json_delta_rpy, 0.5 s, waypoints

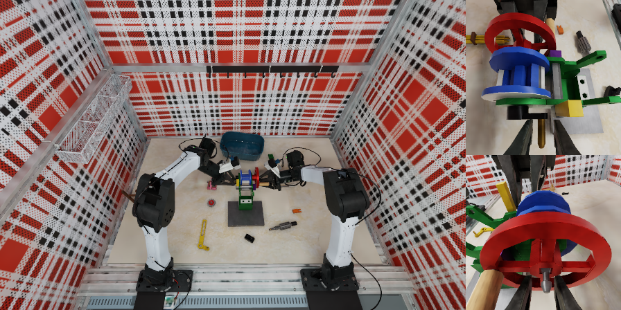R 374 -71 107, -5 97 -25, 99 2 -16, 22. L 353 51 144, -6 -75 -66, -99 -1 10, 22. Camera -125 52 895, 64 0 -77, -1 -100 0

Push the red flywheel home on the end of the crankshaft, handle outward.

{"right": {"position": {"x": 1.8, "y": -16.8, "z": 1.3}, "rotation": {"roll": -0.7, "pitch": 0.0, "yaw": 0.0}}, "left": {"position": {"x": -0.5, "y": 17.6, "z": 4.6}, "rotation": {"roll": 2.4, "pitch": 0.2, "yaw": 1.2}, "grip": 0.25}}
